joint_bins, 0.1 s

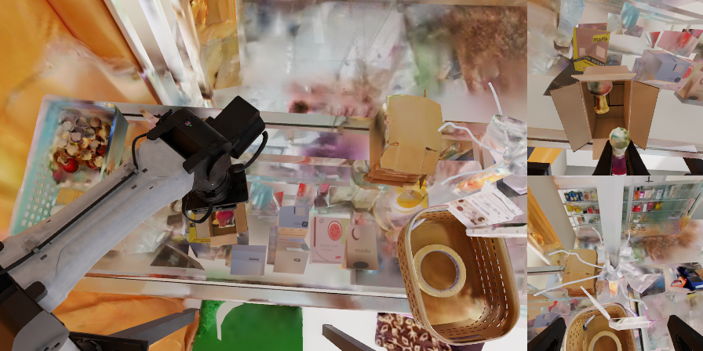R joints -19 50 65 -49 -15 -11, 270 -356 315, 85 -1 -53, 0 -100 1, 95. L joints -34 112 92 -72 6 -47, 295 94 96, -8 -6 -99, 24 -97 4, 13. Camera 164 7 739, 28 3 -96, 11 -99 0

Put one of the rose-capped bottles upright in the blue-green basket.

128 128 128 128 128 128 255 128 128 128 128 129 128 30
